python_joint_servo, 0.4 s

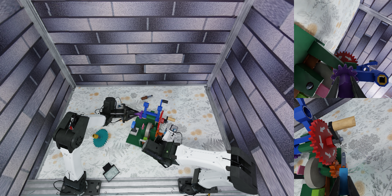R joints 66 73 44 -42 54 88, 220 -141 152, 81 -16 -57, -38 -88 -29, 14. L joints -18 114 59 26 58 -91, 390 25 125, 16 -95 -26, 46 -16 87, 20. Camera -115 -36 903, 63 -1 -78, -2 -100 0
right.servo_j([1.160, 1.270, 0.760, -0.733, 0.937, 1.544])
right.gripper.move(0.014)
left.servo_j([-0.318, 1.986, 1.032, 0.457, 1.015, -1.585])
left.gripper.move(0.020)

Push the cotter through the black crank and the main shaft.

right.servo_j([1.221, 1.546, 0.829, -0.756, 1.138, 1.508])
right.gripper.move(0.000)
left.gripper.move(0.000)
